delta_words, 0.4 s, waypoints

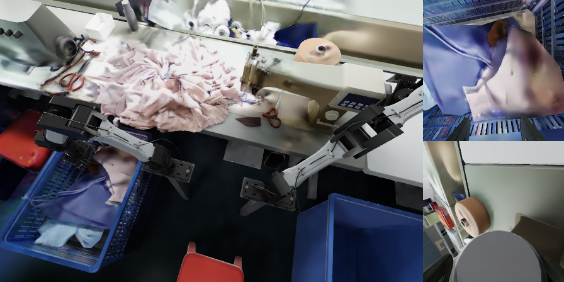R 643 629 483, 5 73 68, -23 68 -70, 92. L -589 902 328, -18 98 3, 40 4 92, 54. Camera 833, 0 91 42, 100 0 0

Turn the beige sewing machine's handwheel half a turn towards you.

R right 5 down 1 near 1 tipnear 1 tipright 2 L right 0 tipaway 0 open 1
